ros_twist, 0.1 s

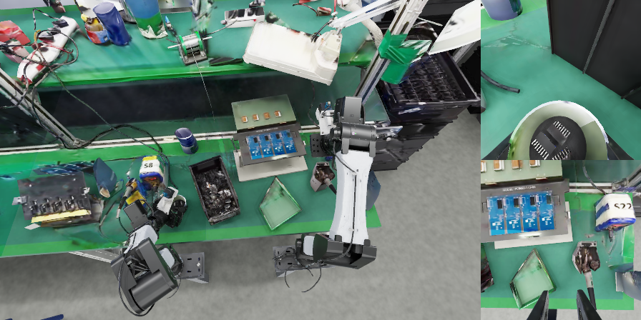R 279 -274 305, 45 2 -89, 2 -100 -1, 29. L 226 224 29, 67 -44 -60, -55 -84 0, 69. Camera -108 -20 980, 47 -1 -88, -7 -100 -2

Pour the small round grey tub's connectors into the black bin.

right_twist: {linear: {x: 0.000, y: 0.000, z: 0.000}, angular: {x: 0.00, y: 0.00, z: 0.00}}
right_gripper: {position: 0.030}
left_twist: {linear: {x: -0.007, y: -0.010, z: 0.089}, angular: {x: 0.36, y: 0.13, z: -0.46}}
left_gripper: {position: 0.058}
